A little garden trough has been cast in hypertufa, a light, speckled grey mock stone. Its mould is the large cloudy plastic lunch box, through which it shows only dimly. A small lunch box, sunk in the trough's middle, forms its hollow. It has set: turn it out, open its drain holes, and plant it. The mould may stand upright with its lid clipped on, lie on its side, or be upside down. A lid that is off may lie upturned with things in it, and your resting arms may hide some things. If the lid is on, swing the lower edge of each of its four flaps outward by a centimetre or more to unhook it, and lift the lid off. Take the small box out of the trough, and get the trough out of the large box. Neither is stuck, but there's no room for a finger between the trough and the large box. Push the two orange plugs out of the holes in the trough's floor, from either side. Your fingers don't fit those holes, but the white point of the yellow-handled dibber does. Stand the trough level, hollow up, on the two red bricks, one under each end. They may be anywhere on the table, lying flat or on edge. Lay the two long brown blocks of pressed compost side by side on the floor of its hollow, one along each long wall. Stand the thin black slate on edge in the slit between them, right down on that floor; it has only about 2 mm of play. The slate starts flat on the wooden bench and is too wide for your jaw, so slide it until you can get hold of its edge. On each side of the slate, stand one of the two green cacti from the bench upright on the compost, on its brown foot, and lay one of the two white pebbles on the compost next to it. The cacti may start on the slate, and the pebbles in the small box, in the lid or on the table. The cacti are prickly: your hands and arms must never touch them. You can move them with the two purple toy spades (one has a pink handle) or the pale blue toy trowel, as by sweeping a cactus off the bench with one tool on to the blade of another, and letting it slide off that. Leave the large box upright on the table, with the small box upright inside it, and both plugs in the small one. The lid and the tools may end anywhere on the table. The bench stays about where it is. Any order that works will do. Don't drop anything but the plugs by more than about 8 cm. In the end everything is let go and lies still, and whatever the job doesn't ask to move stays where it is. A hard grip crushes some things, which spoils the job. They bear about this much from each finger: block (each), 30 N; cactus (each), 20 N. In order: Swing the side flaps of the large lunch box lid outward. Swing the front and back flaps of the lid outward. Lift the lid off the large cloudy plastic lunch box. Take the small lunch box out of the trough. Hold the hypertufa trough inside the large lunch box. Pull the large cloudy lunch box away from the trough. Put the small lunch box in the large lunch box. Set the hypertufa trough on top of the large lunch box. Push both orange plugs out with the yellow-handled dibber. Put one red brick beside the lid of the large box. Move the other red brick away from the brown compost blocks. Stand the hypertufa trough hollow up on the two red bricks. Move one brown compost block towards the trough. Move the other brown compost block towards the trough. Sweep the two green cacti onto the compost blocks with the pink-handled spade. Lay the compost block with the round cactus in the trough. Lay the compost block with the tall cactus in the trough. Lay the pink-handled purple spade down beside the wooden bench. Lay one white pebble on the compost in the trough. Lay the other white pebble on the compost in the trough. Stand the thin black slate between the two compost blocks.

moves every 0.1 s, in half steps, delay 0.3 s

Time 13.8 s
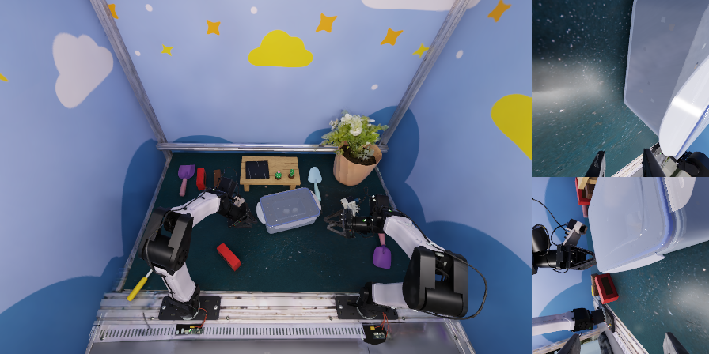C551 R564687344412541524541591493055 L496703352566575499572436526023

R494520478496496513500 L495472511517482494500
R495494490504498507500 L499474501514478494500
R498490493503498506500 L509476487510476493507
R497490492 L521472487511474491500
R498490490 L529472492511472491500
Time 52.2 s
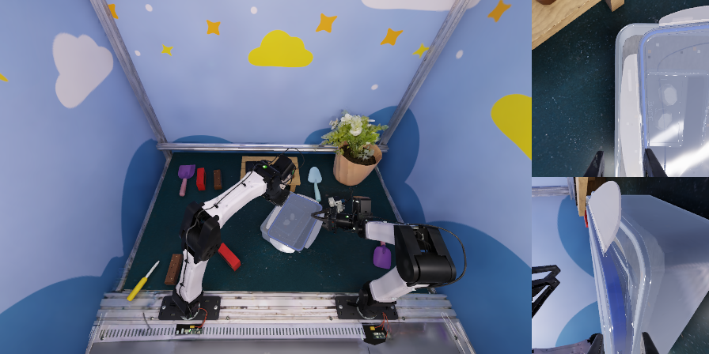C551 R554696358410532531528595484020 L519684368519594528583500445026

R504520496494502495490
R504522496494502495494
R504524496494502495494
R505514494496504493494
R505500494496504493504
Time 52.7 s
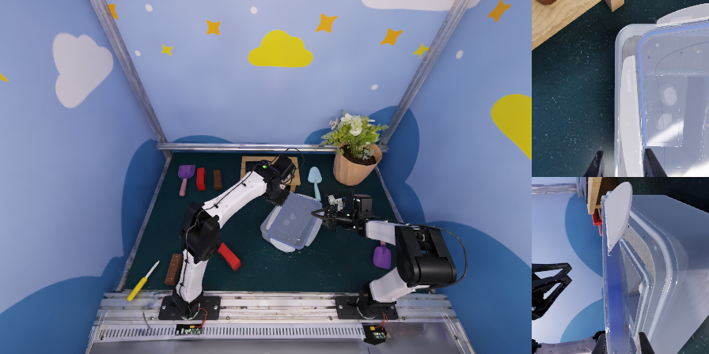C551 R554694358409529530526595485017 L519684368519594528583500445026

R507488493496504493500
R508478494496502493500
R511468494497502494500
R515460495
R518452492498500496504
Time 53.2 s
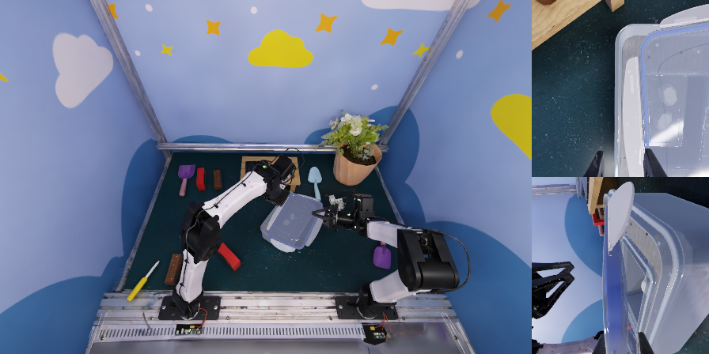C551 R554691357410531531527595483016 L519684368519594528583500445026

R521442492
R524434492503500500504
R524430487
R515446490
R507460496502498504504
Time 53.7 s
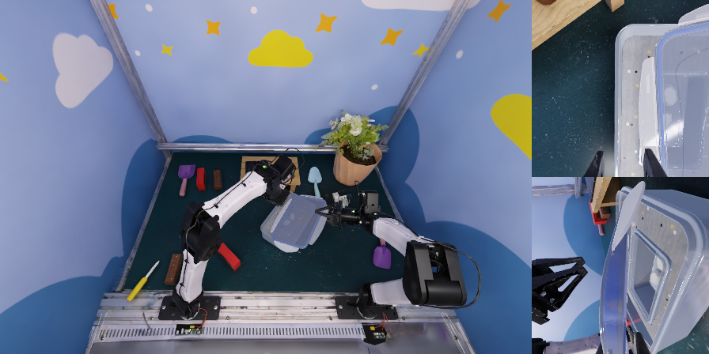C551 R557684356412535531531593482012 L519684368519594528583500445026

R501474499500496506500
R501476501503498506500
R502476504504498507500
R502476504506498505500
R502476504506498505500
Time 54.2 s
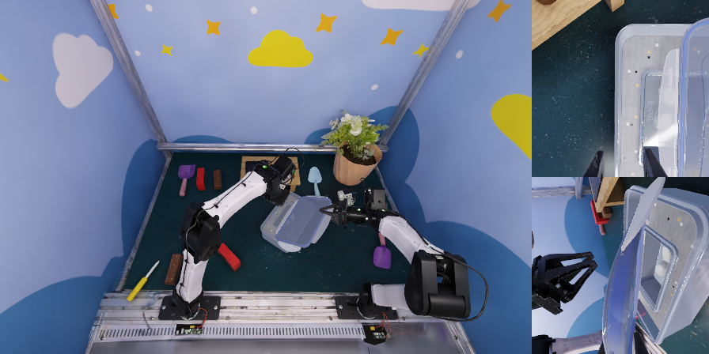C551 R559680354412537531532593480011 L519684368519594528583500445026

R499480504506498505500
R499486501504498504504
R497490500
R499492501
R500494503503500500504
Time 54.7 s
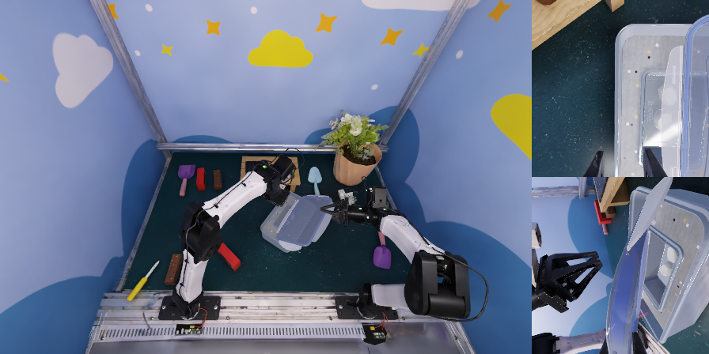C551 R559678354411535531530594481008 L519684368519594528583500445026

R500494503
R500496503
hold
hold
hold
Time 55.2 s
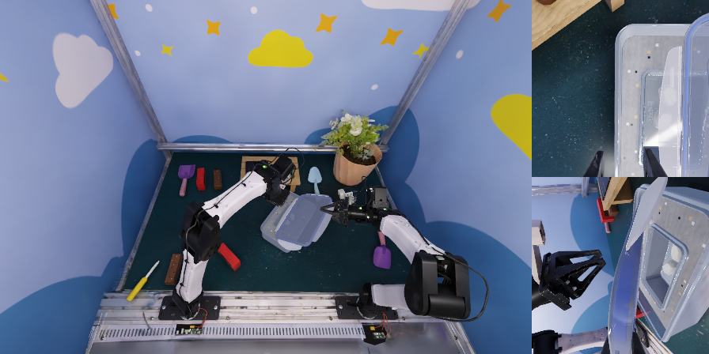C551 R559677354411534531529594482007 L519684368519594528583500445026

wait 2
R501472496
R504444490
R504438487
R516440471494500497500
R527454454487498496500
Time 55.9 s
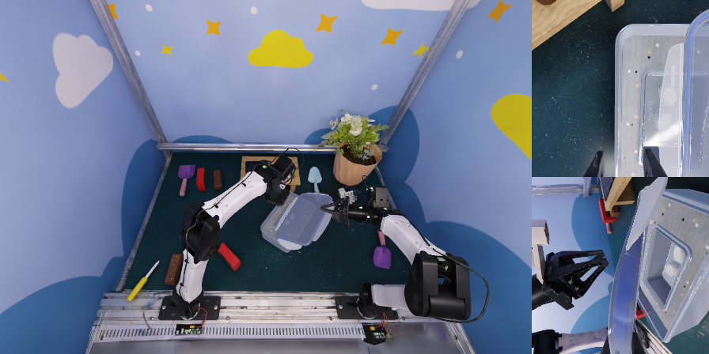C551 R559673355411533531530594484007 L519684368519594528583500445026

R525470453484498496500
R538482442484496496500
R549492433483494498500
R548498441484494499500
R551516446489492498500
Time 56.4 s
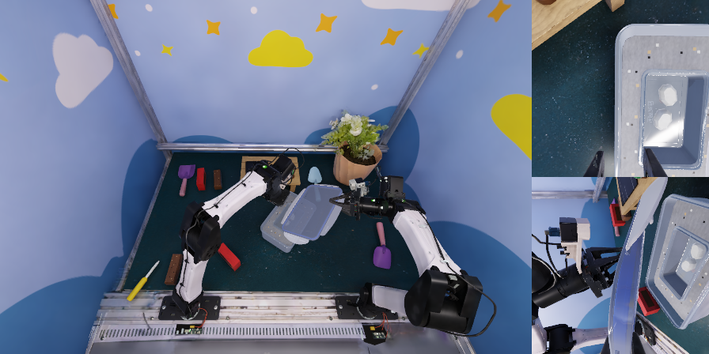C551 R566659351413536534533593485007 L519684368519594528583500445026

R554532449494488495500
R548530457497490497500
R546540472500490494500
R540552480501488490500
R538552489498490490500
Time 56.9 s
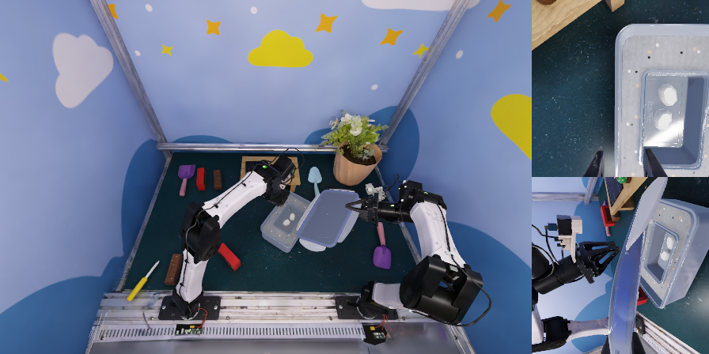C551 R579661347416540536537592485007 L519684368519594528583500445026

R535562503484490496500 L507508496
R530566512473490502500 L514514491499502501500
R524564512468492508500 L515516490
R519570515470494505500 L521520489
R515568517476496502500 L525526485497502503500
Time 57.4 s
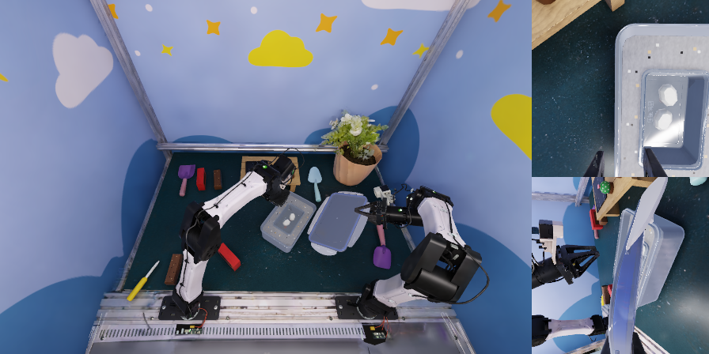C551 R589671350416544533541590487007 L519685368518594528584500445026

R510558515480496501500 L526526484
R505560510483496501500 L526528484
R500556503484498502500 L522526488497502503500
R496550496483496503500 L517522491
R490550488482496505500 L514522494
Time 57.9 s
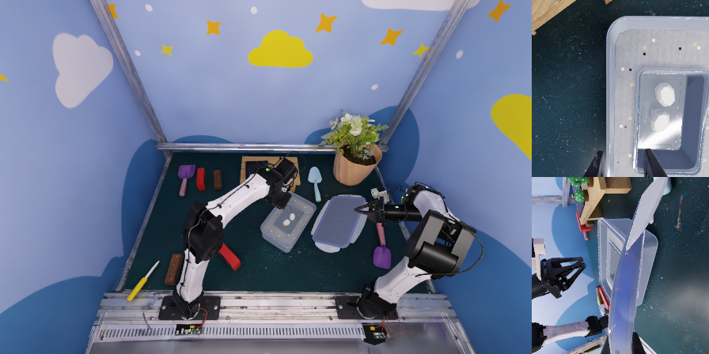C551 R593681356416546530542589482007 L521688366518595526583500445026

R485550481480496506500 L514520494
R484548476480496506500 L513520495
R482546475479496508500 L514520494
R484538474476496508500 L513514495
R482532472476496508500 L511518494
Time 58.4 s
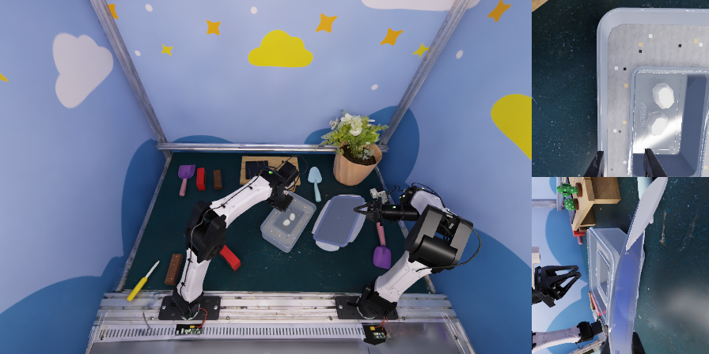C551 R595686359417547531544589484007 L522691365517595525584499445026

R481526471479496508500 L511520494
R481522471479498508500 L510524493
R479522470478498509500 L511520494
R481520471478496509500 L510514495
R482516475480496506500 L511508497
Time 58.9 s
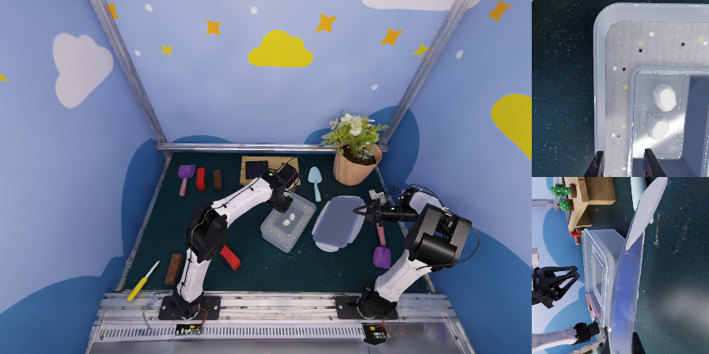C551 R595689359417547531544588484007 L522694365517595525584499445026

R488510481485498505500 L510508495
R494504486490500505500 L508508494
R497500492494500503500 L508508494
L508506494
L506504497
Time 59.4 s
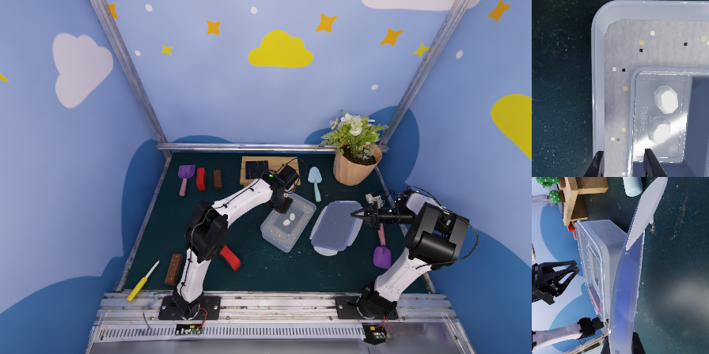C551 R592691356416547526542588477007 L522695366518595525583499445026

hold
hold
L497496503
hold
hold
